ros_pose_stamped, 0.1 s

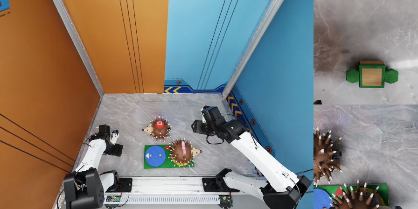R 251 -172 240, 54 21 -82, -4 -96 -27, 56. L 179 337 56, 13 0 -99, -16 -99 -2, 94. Camera -124 56 884, 65 0 -76, 0 -100 -1
right_pose: {position: {x: 0.2509, y: -0.1716, z: 0.2395}, orientation: {x: -0.951, y: 0.055, z: -0.277, w: 0.125}}
right_gripper: {position: 0.0555}
left_pose: {position: {x: 0.1787, y: 0.3373, z: 0.0560}, orientation: {x: -0.994, y: 0.081, z: -0.067, w: 0.004}}
left_gripper: {position: 0.0940}

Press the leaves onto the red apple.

right_pose: {position: {x: 0.2507, y: -0.1717, z: 0.2397}, orientation: {x: -0.951, y: 0.055, z: -0.277, w: 0.125}}
right_gripper: {position: 0.0557}
left_pose: {position: {x: 0.1920, y: 0.3328, z: 0.0415}, orientation: {x: -0.993, y: 0.076, z: -0.086, w: -0.006}}
left_gripper: {position: 0.0942}
